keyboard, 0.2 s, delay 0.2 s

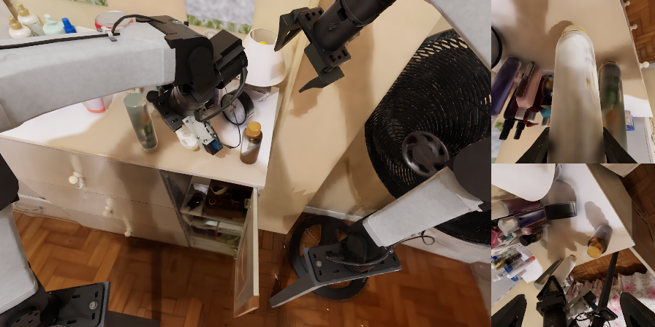R 116 272 420, -38 88 27, 57 46 -68, 91. L -113 392 403, -33 80 51, -72 14 -68, 46. Camera 557, 8 82 57, 100 -9 0

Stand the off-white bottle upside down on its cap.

L> f13 x45
